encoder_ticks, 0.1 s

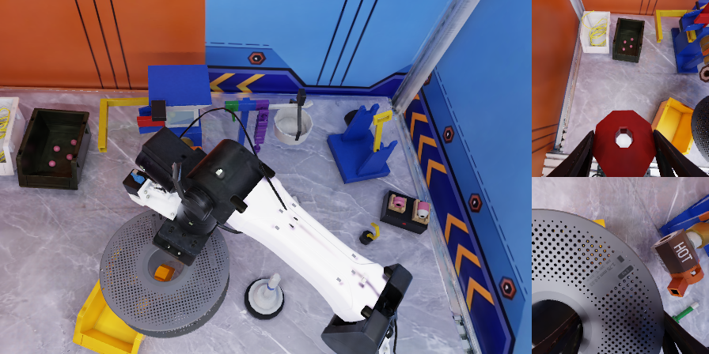R joints 50 117 129 -88 -4 -9, 264 26 222, 12 21 -97, 86 -51 -1, 76. L joints 8 56 83 -79 2 2, 212 327 299, 60 5 -80, 8 -100 0, 64. Camera 6 2 847, 50 -16 -85, -9 -99 14
2618,3376,3512,1049,2008,1944,76,2136,2689,2988,1154,2069,2075,64

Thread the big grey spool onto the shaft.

2581,3309,3484,998,1985,1908,61,2136,2689,2988,1154,2069,2075,51
